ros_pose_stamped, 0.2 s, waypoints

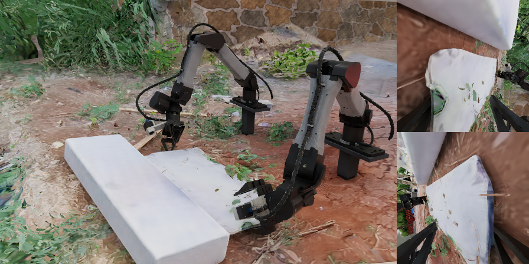R 449 -136 58, 31 70 -64, 3 -68 -73, 93. L 439 348 41, 43 -72 -55, 1 -60 80, 93. Camera 905 1028 550, -41 -85 -33, -90 44 0
right_pose: {position: {x: 0.4494, y: -0.1358, z: 0.0583}, orientation: {x: -0.904, y: 0.050, z: -0.152, w: 0.398}}
right_gripper: {position: 0.0932}
left_pose: {position: {x: 0.4395, y: 0.3479, z: 0.0406}, orientation: {x: 0.873, y: 0.103, z: 0.194, w: 0.435}}
left_gripper: {position: 0.0932}

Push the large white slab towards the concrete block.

right_pose: {position: {x: 0.4584, y: -0.1271, z: 0.0801}, orientation: {x: -0.890, y: 0.029, z: -0.173, w: 0.421}}
left_pose: {position: {x: 0.4429, y: 0.3512, z: 0.0508}, orientation: {x: 0.871, y: 0.099, z: 0.205, w: 0.436}}
